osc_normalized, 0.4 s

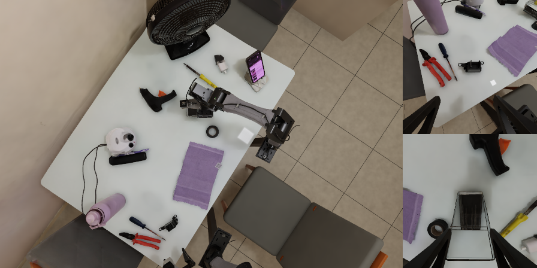R 402 -279 118, 26 14 -95, 50 -86 1, 68. L 182 372 147, 61 -36 -71, -50 -87 1, 91. Camera 308 -123 1227, 3 -4 -100, -88 -47 0

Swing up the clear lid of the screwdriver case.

[0.150, 0.066, 0.075, -0.137, 0.227, 0.018, -0.38, 0.000, 0.000, 0.000, 0.000, 0.000, 0.000, -0.99]
